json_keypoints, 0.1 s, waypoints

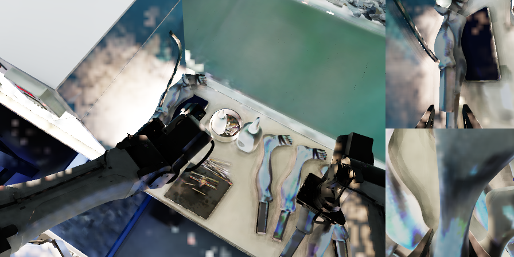R 394 -177 47, 5 -3 -100, -8 -100 3, 39. L 351 211 114, 51 49 -70, -10 -78 -62, 37. Camera 150 0 756, 35 20 -91, 50 -87 0
{"right": {"points": [388.9, -173.3, 167.0, 396.6, -147.4, 46.4, 391.9, -206.6, 48.0]}, "left": {"points": [289.2, 151.6, 197.8, 347.9, 188.5, 95.8, 353.8, 232.9, 131.3]}}

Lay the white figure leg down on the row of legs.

{"right": {"points": [388.0, -173.7, 167.5, 394.7, -167.1, 47.5, 393.2, -187.0, 48.0]}, "left": {"points": [289.4, 150.8, 198.1, 348.1, 188.2, 96.2, 353.7, 232.4, 131.6]}}
